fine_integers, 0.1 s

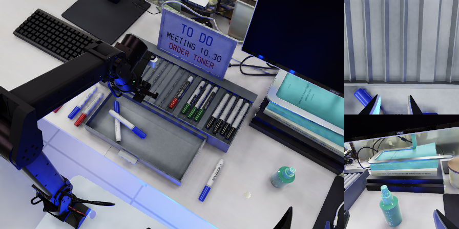R 241 -256 164, 98 19 -8, 18 -97 -17, 88. L 362 279 100, 26 -2 -97, -3 -100 2, 28. Camera 25 -26 867, 38 21 -90, 48 -88 0
24072,-25559,16440,-21371,-234,-19481,8760,36231,27925,10039,30933,-449,4071,2830

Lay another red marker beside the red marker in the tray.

24071,-25560,16452,-21356,-232,-19492,8760,33946,31206,9642,31090,-647,4073,2874
